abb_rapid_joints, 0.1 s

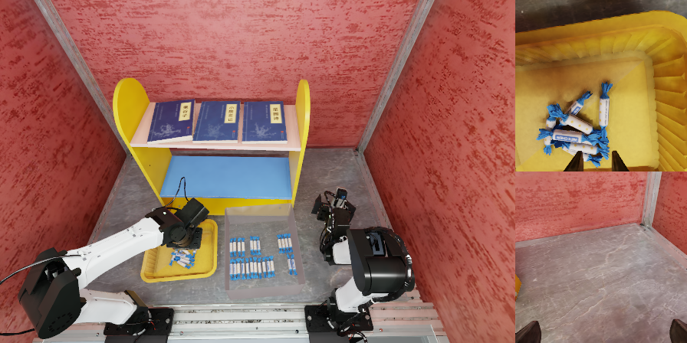R joints -1 91 15 62 11 6, 372 -344 115, 95 -21 -23, -23 -97 -5, 93. L joints -39 79 52 -53 -13 -35, 224 171 96, 27 6 -96, -4 -100 -8, 21. Camera -118 -62 887, 63 0 -77, -1 -100 -1
T_ROB_R: MoveAbsJ [-0.9,90.9,14.6,62.5,11.0,5.9], vmax, fine, tool0;
T_ROB_R: g_MoveTo 93.2;
T_ROB_L: MoveAbsJ [-38.7,79.4,52.2,-52.8,-12.9,-34.9], vmax, fine, tool0;
T_ROB_L: g_MoveTo 21.0;

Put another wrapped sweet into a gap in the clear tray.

T_ROB_L: MoveAbsJ [-36.9,77.2,48.1,-45.9,-10.2,-31.4], vmax, fine, tool0;
T_ROB_L: g_MoveTo 21.1;
